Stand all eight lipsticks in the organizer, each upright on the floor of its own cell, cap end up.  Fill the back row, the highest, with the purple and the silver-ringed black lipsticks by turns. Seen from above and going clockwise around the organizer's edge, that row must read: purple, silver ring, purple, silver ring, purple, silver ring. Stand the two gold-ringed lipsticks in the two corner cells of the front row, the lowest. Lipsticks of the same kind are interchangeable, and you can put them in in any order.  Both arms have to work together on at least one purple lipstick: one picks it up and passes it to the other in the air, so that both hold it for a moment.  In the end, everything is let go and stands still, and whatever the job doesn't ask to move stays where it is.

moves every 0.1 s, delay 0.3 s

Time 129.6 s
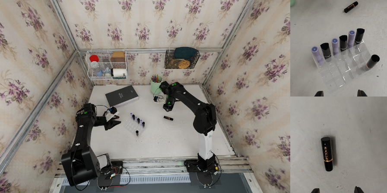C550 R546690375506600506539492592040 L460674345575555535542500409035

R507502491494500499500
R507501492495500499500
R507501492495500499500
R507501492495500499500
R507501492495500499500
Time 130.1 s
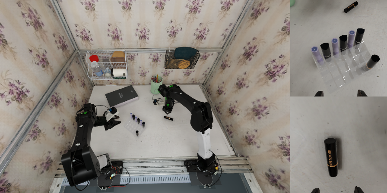C550 R547697374509600500539497592040 L460674345575555535542500409035

R506501492495500498500
R505501492496499498500
R502501494497499499500
R501500497
hold
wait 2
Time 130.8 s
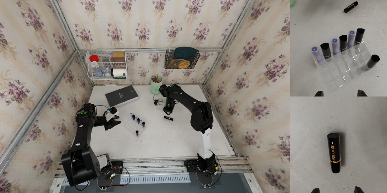C550 R548697373510599496539500592040 L460674345575555535542500409035

hold
R499506501500500498500
R497511501499499496500
R495522502497498492500
R493530504496498489500
R491536504497497487500
R491537504498496486500
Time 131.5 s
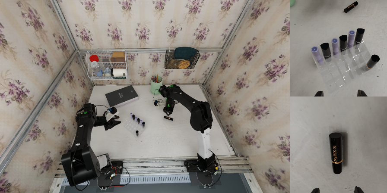C550 R548699372512599493538502592040 L460674345575555535542500409035

R494530503501497489500
R496523505503499492500
R498513507505500495500
R498509507505500497500
R498506505504500498500
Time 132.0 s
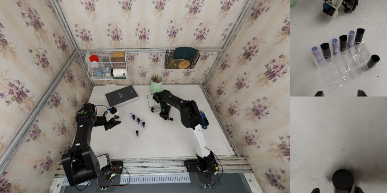C550 R546716371526595485534506594040 L460674345575555535542500409035

R498504503503500498500
R498504502503500498494
R498504502503500498494
R498503502503500498489
R498503501502501498489
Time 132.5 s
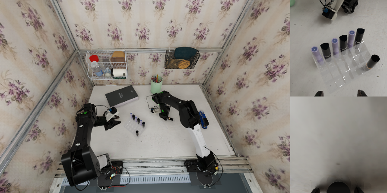C550 R546718372528595486534504594038 L460674345575555535542500409035

R498503500501501499489
R498503499500500499489
R498502499500500500489
R498502499500500500490
R499502499499500500494
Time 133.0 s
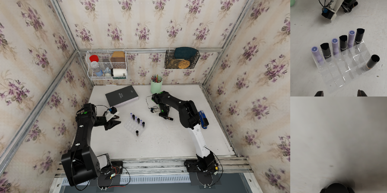C550 R546718373529595489534500594022 L460674345575555535542500409035

R499502499499500500494
R498499499500500501494 L496503497496496498500
R498496500501500502504 L492507494493493495500
R496481502504500504500 L481515484483482487500
R495467505508500506500 L473522474475472480500
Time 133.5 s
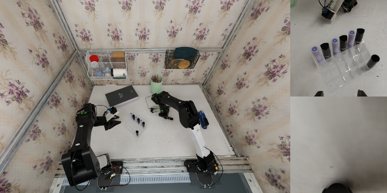C550 R546718373530595489534500594019 L460674345575555535542500409035

R494449506512500509500 L473522468470466472500
R493432508516500511500 L479516466471464468500
R494419510520500513500 L486510470475464466500
R497416508521500513500 L490507472478464465500
R500420504520500512500 L495504481486473473500
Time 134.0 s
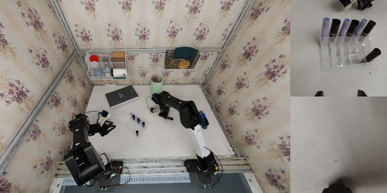C550 R545715373528596492534498594019 L449682338572552546566470431035

R502425501519500511500 L498501488491481480500
R501433504520502511500 L502498494496491488500
R500438507521503511500 L504497496498496492500
R484447523528508513500 L505497498499498494500
R469454539535511516500 L505498498499499495500
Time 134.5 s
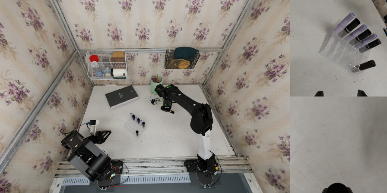C550 R544690375514598512535484592019 L442686330565542564571437470035

R444457547542515521500 L505498498499499496500
R428454550548518527500 L505498498499499496500
R415444542550520536500 L504498498499499496500
R410436535549521543500 L503498499
R412425522546522551500
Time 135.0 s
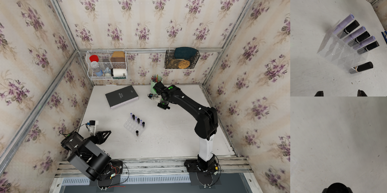C550 R532681381502592538545465582019 L443686330565540565570434471035

R415416512543522558500
R422413496538521564500
R429409484533520570500
R440412469526517572500
R450416459520514573500
